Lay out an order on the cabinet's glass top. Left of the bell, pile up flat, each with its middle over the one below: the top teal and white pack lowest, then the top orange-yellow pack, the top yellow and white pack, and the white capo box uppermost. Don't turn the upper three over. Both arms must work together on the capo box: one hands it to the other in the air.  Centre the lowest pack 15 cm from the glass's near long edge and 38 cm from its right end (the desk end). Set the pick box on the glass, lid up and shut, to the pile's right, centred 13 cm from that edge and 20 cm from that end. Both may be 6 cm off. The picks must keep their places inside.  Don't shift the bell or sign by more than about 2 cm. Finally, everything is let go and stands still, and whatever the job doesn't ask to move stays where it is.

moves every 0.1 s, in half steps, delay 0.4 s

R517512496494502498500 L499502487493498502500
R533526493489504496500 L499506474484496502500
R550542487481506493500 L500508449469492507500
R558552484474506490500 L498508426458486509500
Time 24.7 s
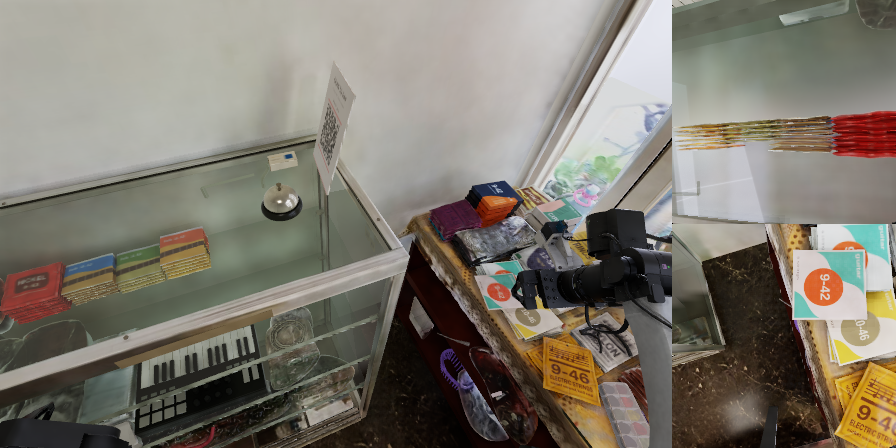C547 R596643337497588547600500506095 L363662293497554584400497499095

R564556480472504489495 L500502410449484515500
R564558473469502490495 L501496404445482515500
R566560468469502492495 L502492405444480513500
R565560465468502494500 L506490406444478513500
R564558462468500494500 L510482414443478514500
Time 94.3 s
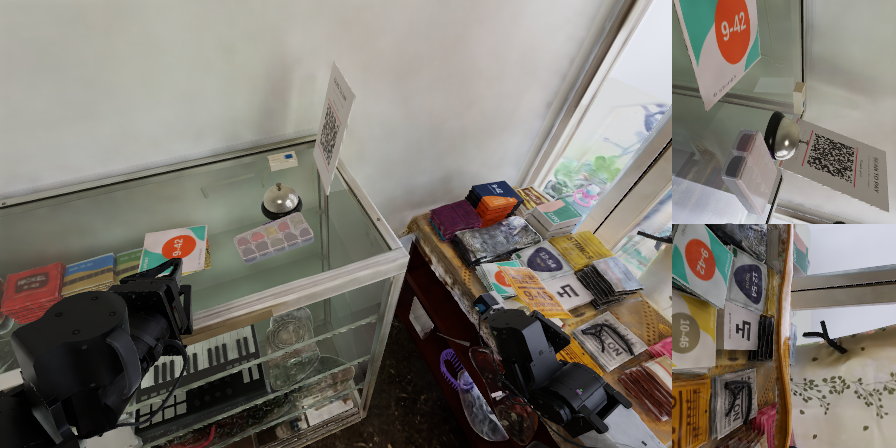C547 R598653329557534574536408514006 L443600318505531595497405531044

R444424517519458512496 L529492492508520501500
R439412515524454511496 L525488490509520499505
R430406514524450509496 L530488488509522499505
R437416512522458509496 L528490489509520499500
R432406510526454510496 L530490488509522499500
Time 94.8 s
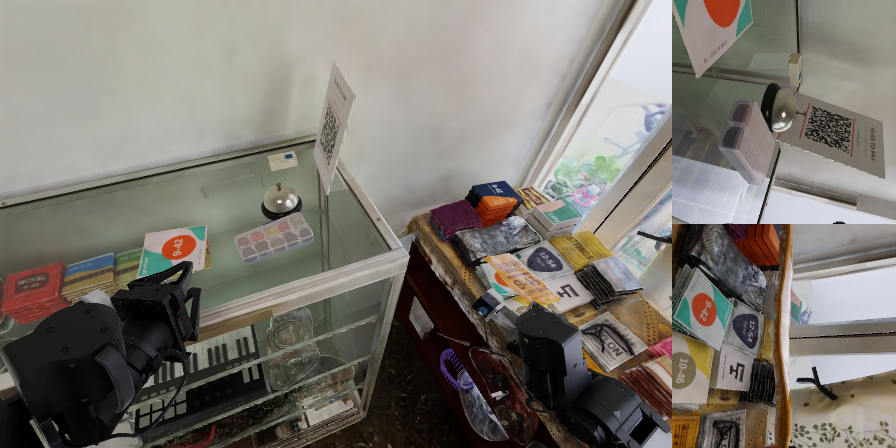C547 R592643329539532586535408519006 L448600316515527595499404528044

R429402507527452508496 L531490486510522497500
R438412506527458508496 L528488489509520499500
R430402503529454509496 L531488486510522497500
R423400500529450507496 L531488486510522497500
R432408499527456508496 L527490487509520499500
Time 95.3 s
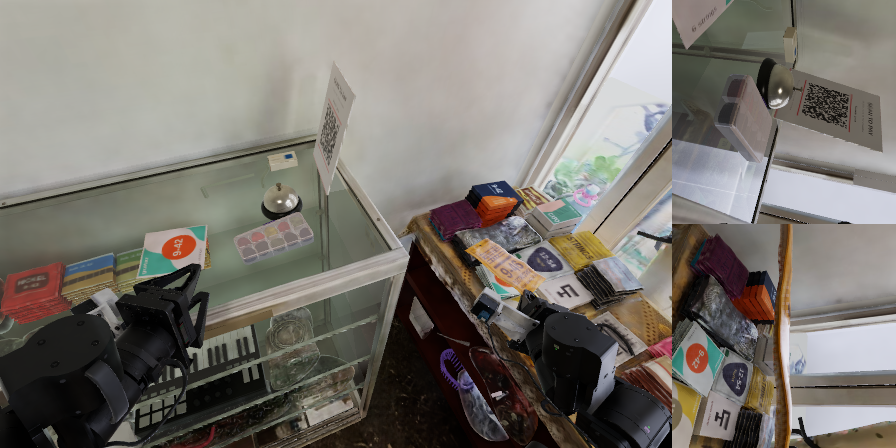C547 R584633330519527594530407521006 L451599315524524594501403524049

R423404498529454507496 L527488485510520497500
R415406497530450505496 L530488484511522498500
R425416499526456504496 L527490485510520497500
R420410497528454504496 L527488485510520497500
R411408491531450503496 L531486482511522498500
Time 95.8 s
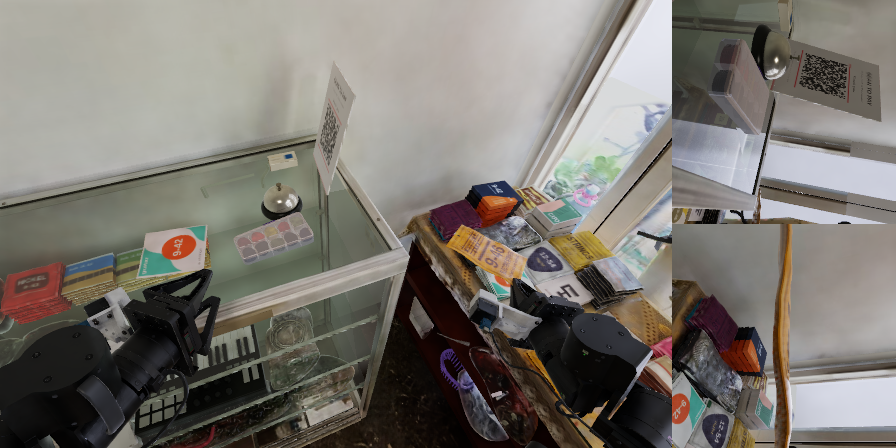C547 R576624330500520598525405519006 L455599313534521592502402522049

R422416491528456506496 L527488485510520497500
R415416487528452506496 L528488483511522498500
R410414483528450504496 L529488481511522498500
R423418483528456506496 L524488483510518497500
R414420478528452506496 L525486480511520498500
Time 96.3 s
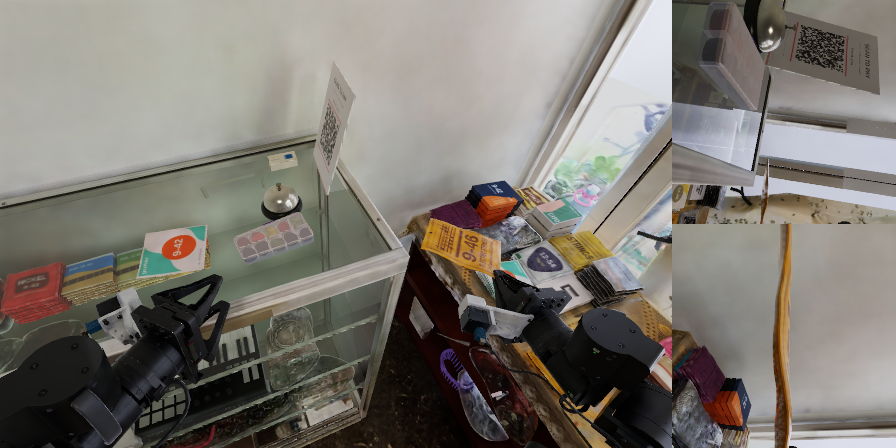C547 R564617330476513596516403517006 L460600310544517588503402518049

R409424474528450504496 L528486478512522496500
R420426474526456506496 L524488481510520497500
R415428470525454507496 L525486480512520496500
R413430464525450507496 L528486477512522496500
R424432464524456509496 L523488479512520496500
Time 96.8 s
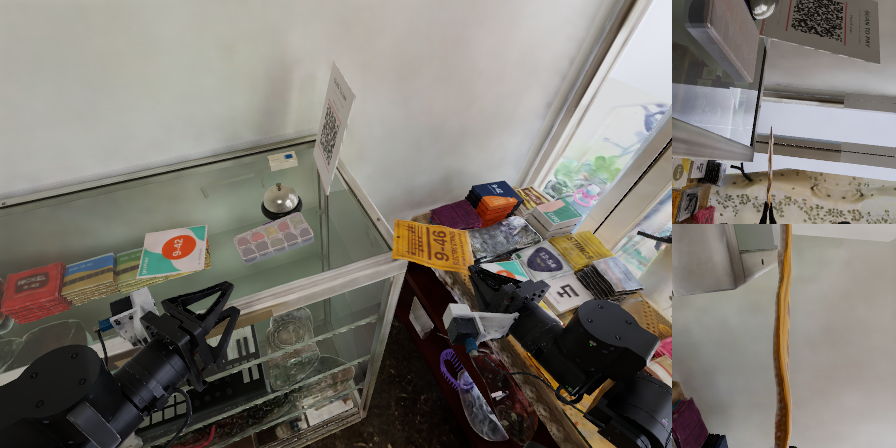C547 R551613329456509589509402515006 L464600308552514584503401514049

R419434460525454507496 L523486479512520496505
R415438454523450507496 L524484477512520496505
R425438456522456509496 L521484478510518495500
R422442451522454510496 L522484476510520495500
R421448444520450510496 L519486477512518496500
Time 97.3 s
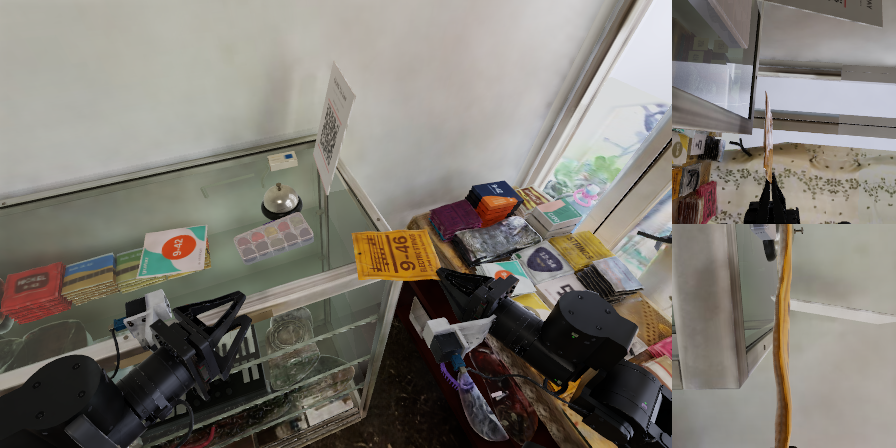C547 R538611325437508577502401512006 L468601305561510579504401510050

R428446447520454510496 L519486479512518496500
R440420451519460512496 L523486474512520496500
R448396452518464514496 L523484473513522494500
R463402462517472513496 L531484486512520496500
R483428468513478511496 L533484504510512497500
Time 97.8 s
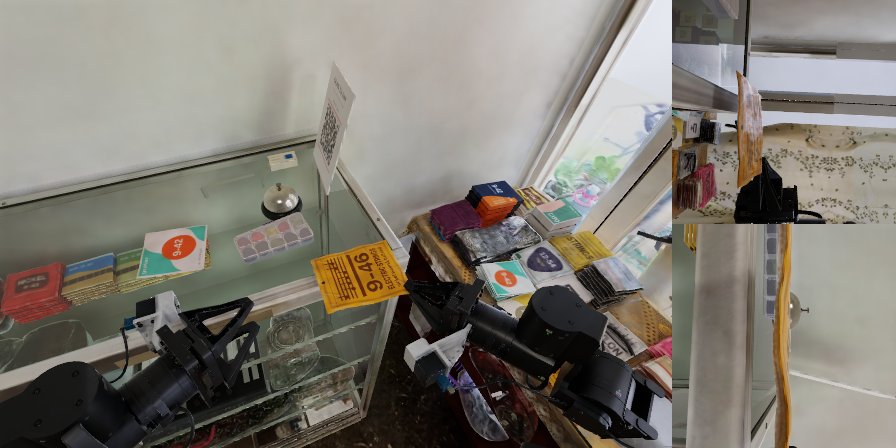C547 R524611319421509560495401509006 L471601302568507573503400507053

R492460477508484507496 L541482520508508497500
R490474481506488507496 L550486526507508498500
R491470484507490509496 L551492528504508500500
R492466486507490509496 L541490522504508500500
R494466489507490509496 L531486514507506498500
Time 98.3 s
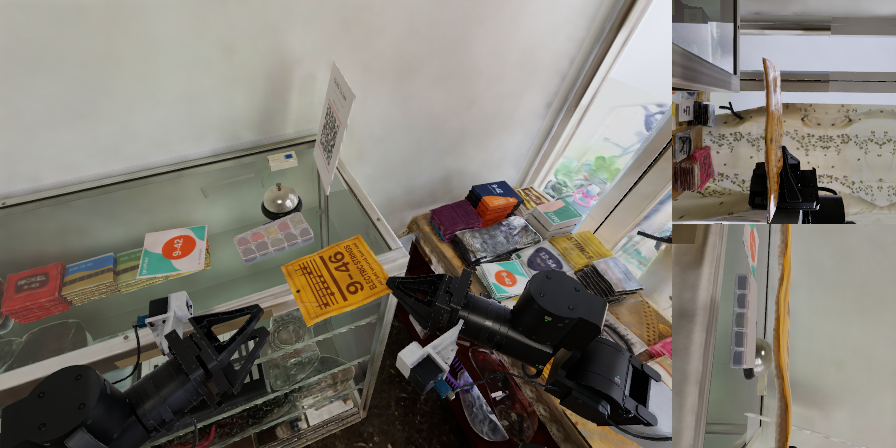C547 R517602315413506550495400503006 L475600300573503568502400503053

R497468492507494509496 L526484510508506497500
R500476496505496508496 L524484509508506497500
R501486498502500505496 L523488513505504498500
R502494501 L523490513504506500500
L523492513504504500500
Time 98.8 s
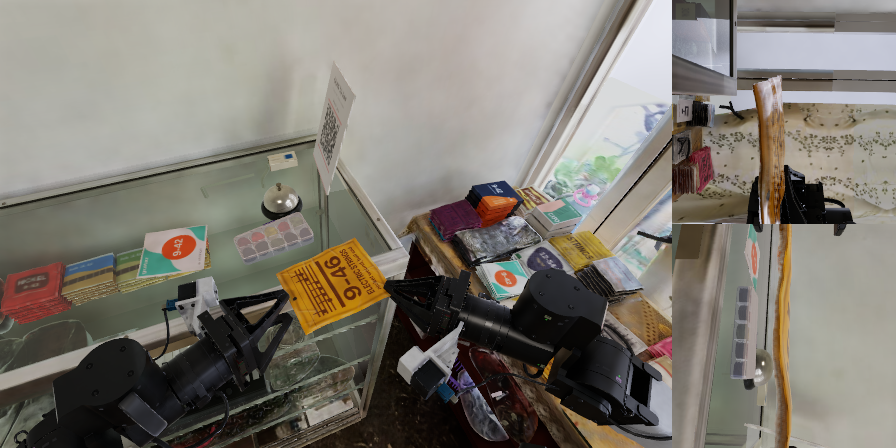C547 R515601314411505546496400503006 L482600306574504567503400503053

R503500503 L518490509505504498500
R503500503 L514488503505504498500
R503500503 L508488501505504498500
L506490500505504498500
L506490500504504500500
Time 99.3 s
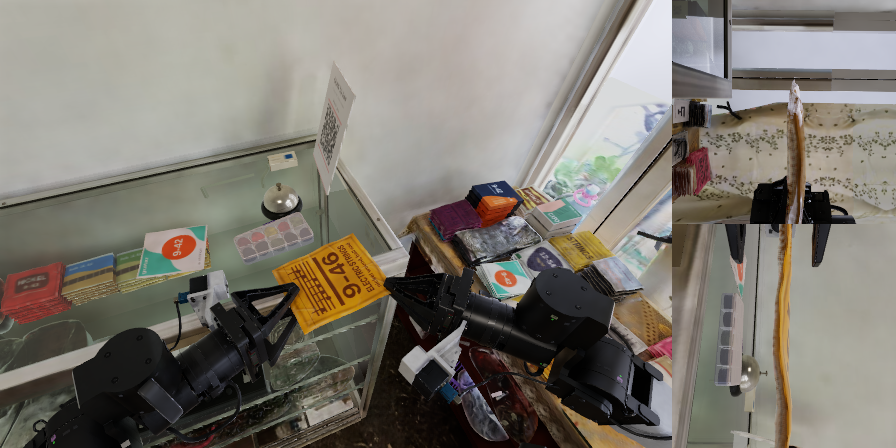C547 R515599313410502544499400500006 L485600308574504567502400503053

L509492499504504500500
L506492500
L504494501
L500494500
L498494499
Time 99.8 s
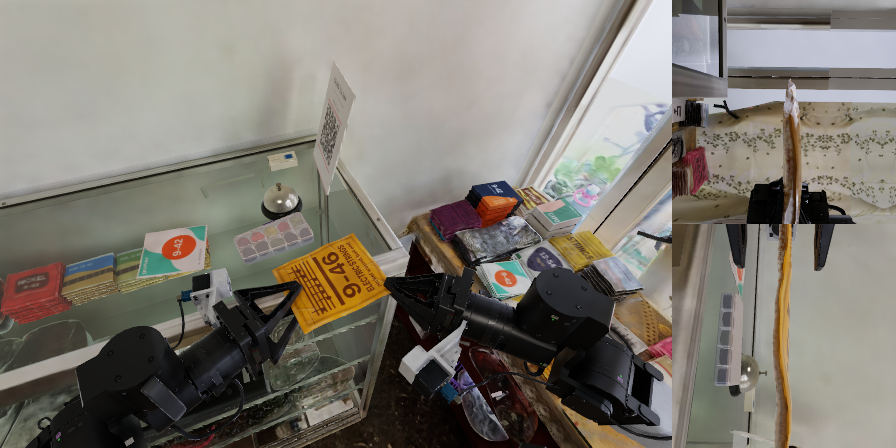C547 R515599313410501545499400500006 L486600308575503566501400502053

hold
hold
hold
hold
hold
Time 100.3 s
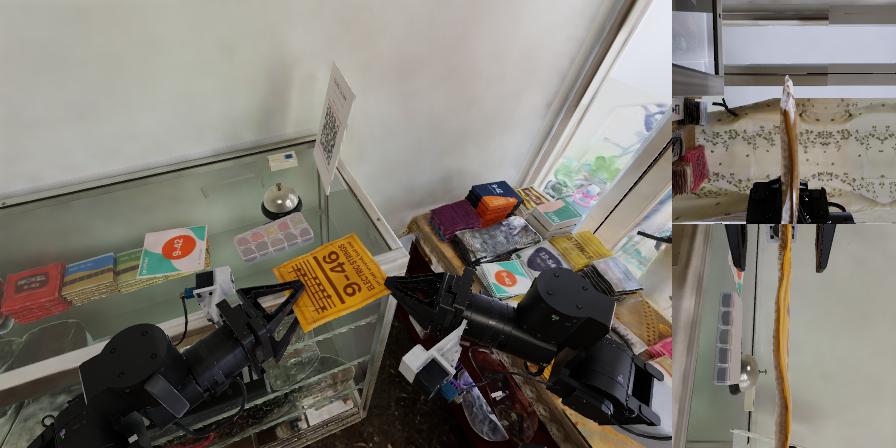C547 R515599313411501545499400501006 L487599308576502565502400501053

hold
hold
hold
hold
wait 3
L500502500500500500460
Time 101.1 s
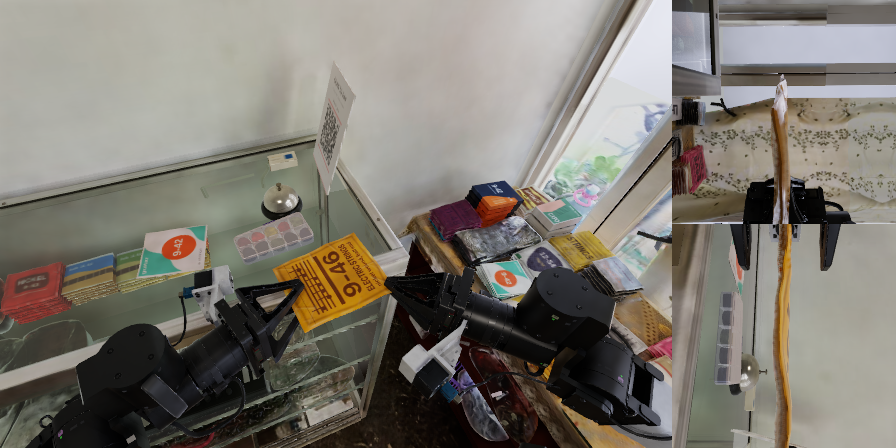C547 R515599313411501545499400501006 L486599308576501565501400500053

L500502500500500500460
L500502500500500500465
L500502500500500500486
R498506499 L500500500500500500495
R498506499
R500504500
R500506500
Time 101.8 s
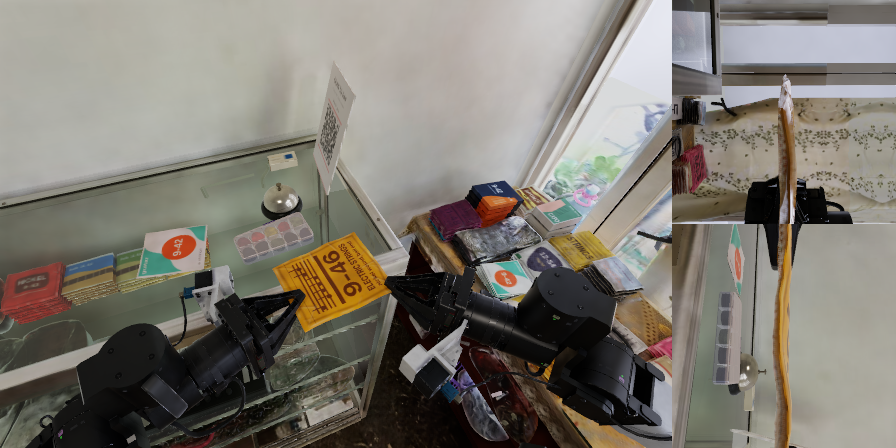C547 R515598313411501545499400501006 L486599308576501565501400501006

R500506500
R499506502
R500506500
R500506500
R500504500
R499506502
R499504502
R500504500
R498504499
R498504499
R497504501
R497504501
R499504502
R497504501
R497504501
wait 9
R499502502501500498522
R499502502501500498522
R500502500500498500516
R503494499
R503488497
R504486495
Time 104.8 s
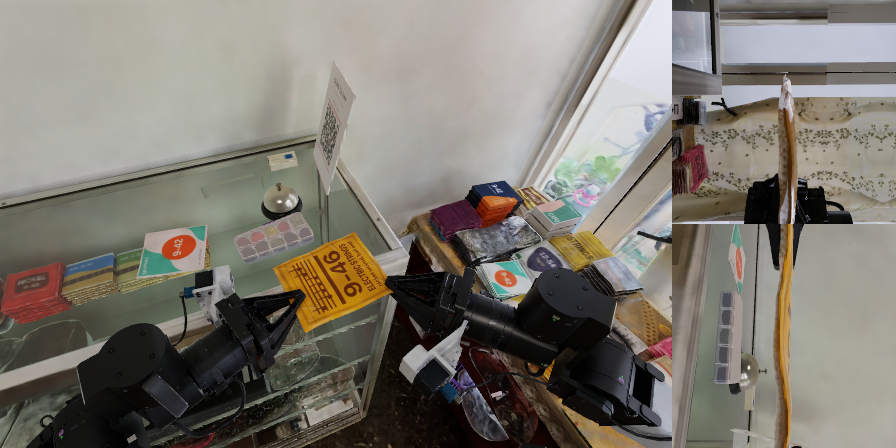C547 R515599313411502545498400501018 L487599308576502565502400500006

R516486498
R529486503
R543486506 L488490515498490495496
R545492505 L477484527500478496496
R544502504498496499500 L464480538500470496496
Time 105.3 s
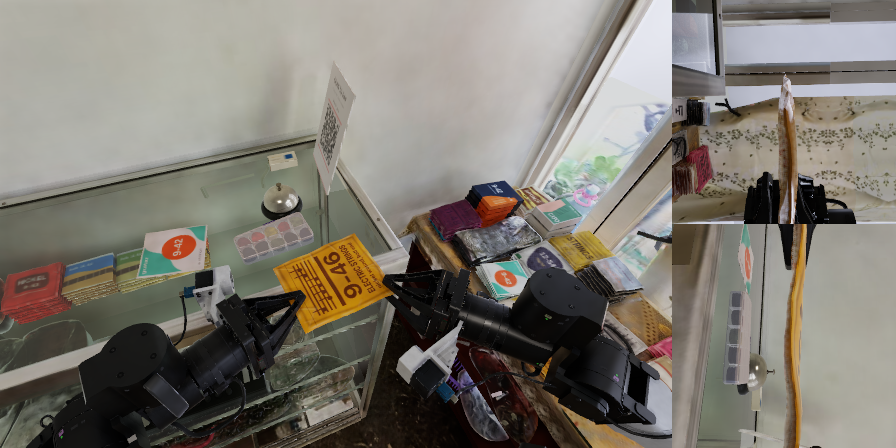C547 R515601314411504545497400502026 L487599308576502565503400500006

R540512502496496499500 L461478541500466496496
R541526516484502496500 L456484543497464497496
R543538527475510497500 L456488541494464498496
R544548541464516499508 L454492540493464497496
R547556546457522501508 L453494538492466499496
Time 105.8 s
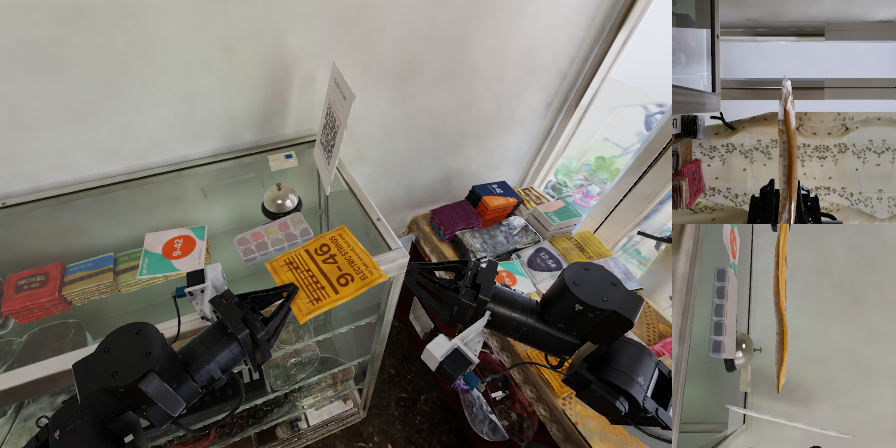C547 R524597316412500548500400499026 L483597311570501571500400501006

R533548532463516501505 L465500529494474500496
R534552534463518501500 L464502527493476502496
R538558540459520501500 L463504524491474501496
R535550537465520502500 L468504522493478502496
R537556538463520503508 L464504521493476502496
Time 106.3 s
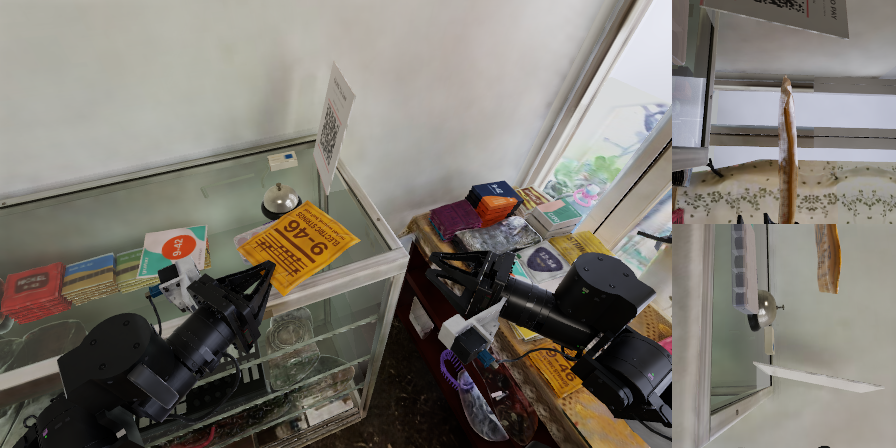C547 R534603324418507557500401513033 L475593317554500584496400502006

R540560541460522504508 L461506524491474501496
R537554538464520503505 L467504519491478501496
R541560539463522503505 L463506518491478501496
R541562537460524504500 L461510519491476501496
R538556534464522503500 L466510517490478503496
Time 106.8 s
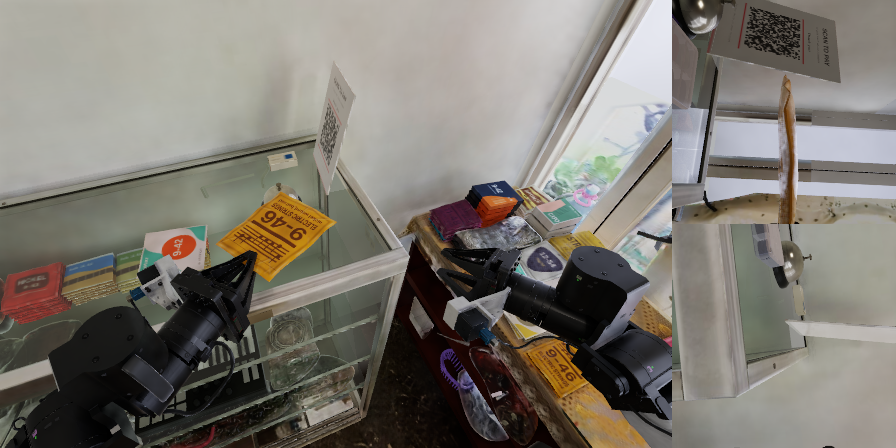C547 R540609329425516564503404528037 L470592320544501590495400504006

R543556534464522505500 L464510516490478503496
R550558537462526505500 L461510517490476503496
R544548530468522505500 L464512516490478503496
R544552530466522506508 L465512514490478503496
R549548529466524506508 L460514515489476502496
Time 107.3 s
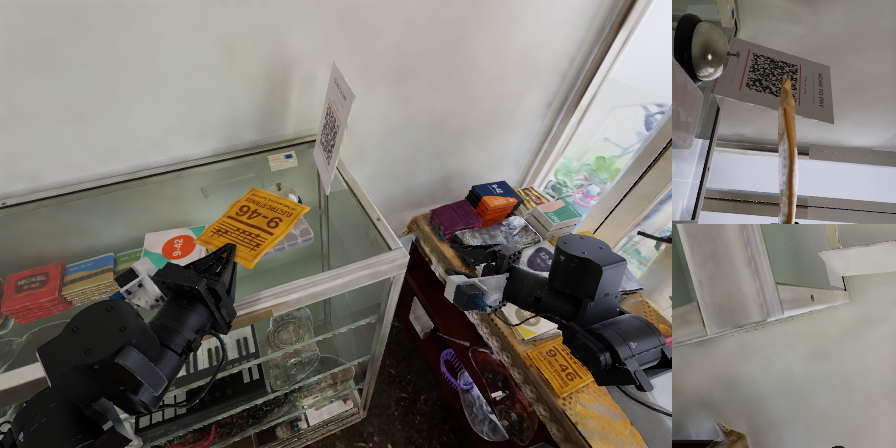C547 R549620339437531571510413548045 L462591323530503595492400506006

R546540524470524506505 L465514512489478502496
R548542525468524505505 L463516513488476504496
R553544525467526507505 L463518513487476506496
R551536524472524506500 L465518512487478506496
R553544523469526507500 L463520512487478506496
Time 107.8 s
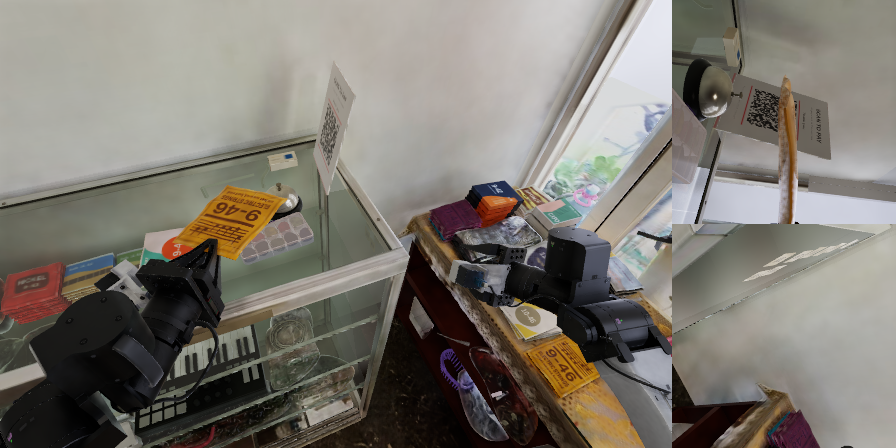C547 R558630346447545572520424562053 L455591325517506598490401508006

R557544520467526507500 L462520511487476506496
R551536518472524506500 L464520510487478506496
R556542517470524506508 L464522510487478506496
R556548515467526507508 L463524512484478507496
R554542515470524506505 L466522510486480508496
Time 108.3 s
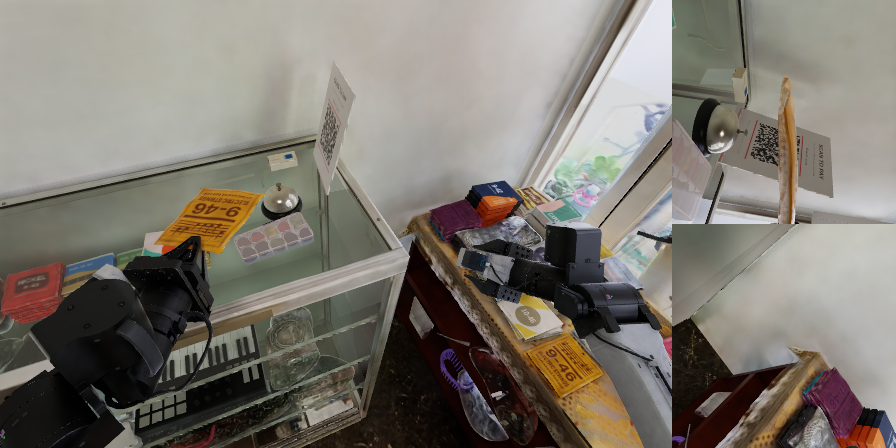C547 R568639352457557570532437571057 L448591326504511599489401511006

R557546513467526507505 L468524511484480507496
R560548510467526507505 L466526510484478509496
R555542508471524508500 L469526509484480509496
R557548507469524507505 L468526511484480509496
R560550506467526509505 L466528510483478511496
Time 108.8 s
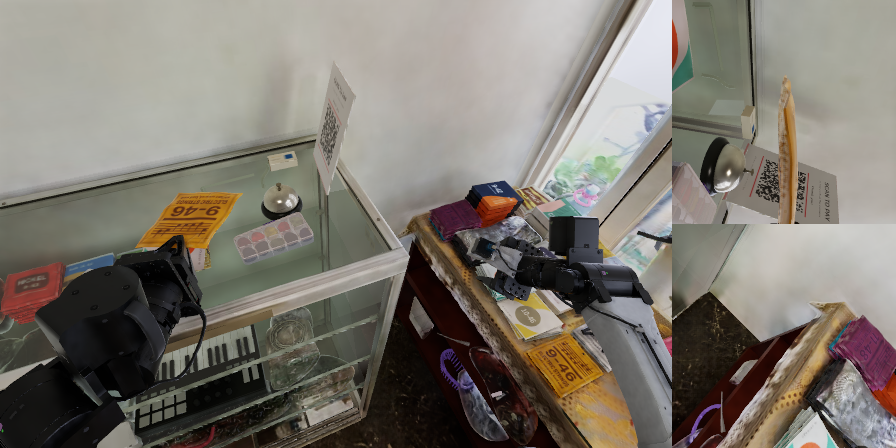C547 R579648357466569565545451575066 L442593328491516598489402515006

R558544505469524507500 L469526509484480509496
R561548502467526507500 L469528509483480511496
R561552498467526509500 L469530509480482512496
R557548496469524507500 L471530508482482512496
R560554493467524509508 L473532509483484511496
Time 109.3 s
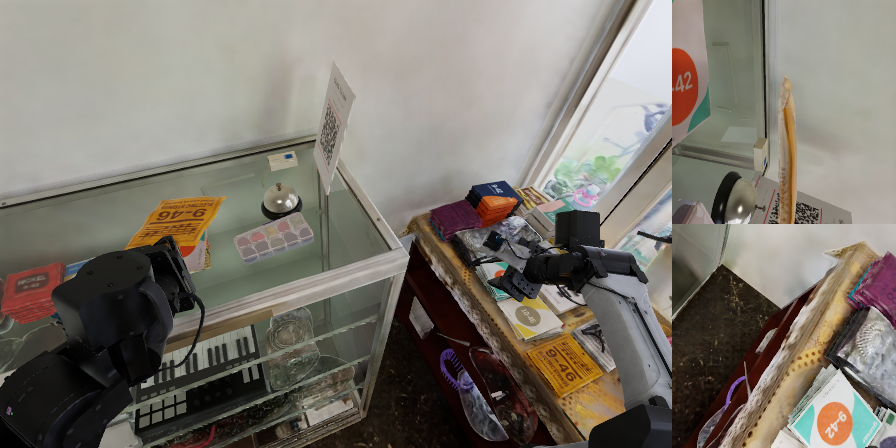C547 R591658360473578556558466575074 L436595330480522595490403520006

R561554491467526509508 L475534510483484511496
R561550491467524509505 L474532507483484511496
R563554488467526509505 L480536507484488509496
R564556484467526509505 L483538504486490509496
R561556481467524509500 L484538502488490508496
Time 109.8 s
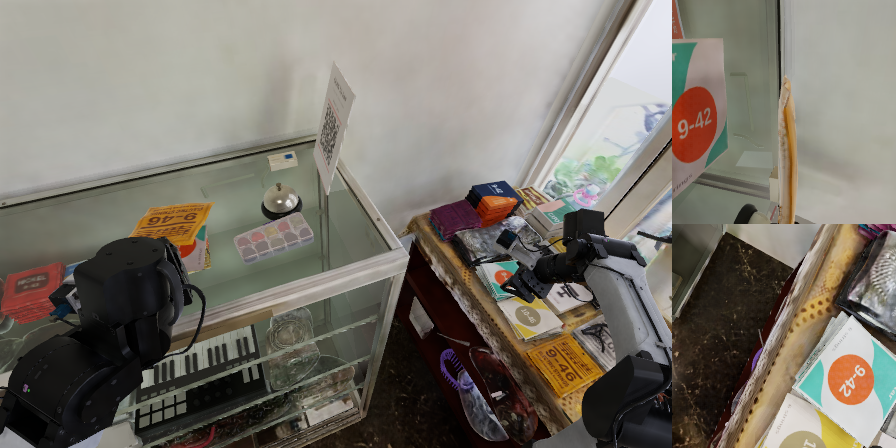C547 R602667362478586546568480570077 L433598331471527592491404526006

R562560479464524510505 L488540504488492508496
R562560479464524510505 L490536505491492507496
R557558475466524510500 L489530502493494506496
R538542474473518509500 L489520500496494505496
R530534473476516508505 L490514498499494504496
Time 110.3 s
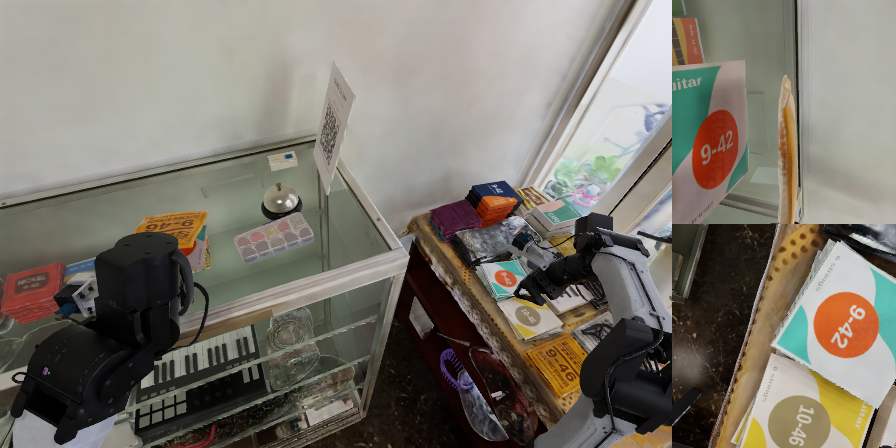C547 R617678363482593533580494560087 L430604333465533588493406532006

R525528475478512507505 L492514499
R526528476478512507500 L494516500497496503496
R523530474480512507500 L493516502497496503496
R518526475480510507500 L493514502
R513520477483510506500 L493514502497496503496
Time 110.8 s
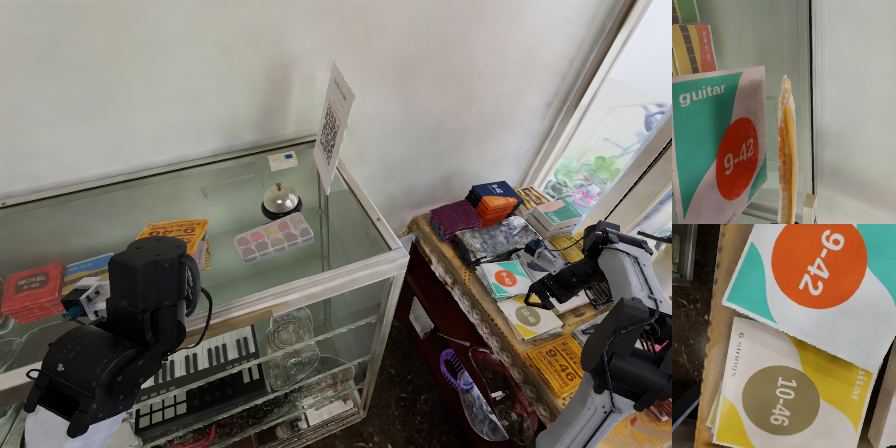C547 R627688362483596522586504550093 L430608334463534586494406535006

R510518480484508507500 L494512500
R508518479484508507500 L496512500
R508518479484508509500 L496514500
R508518479484508509500 L496514500
R504514478486506508500 L496512500
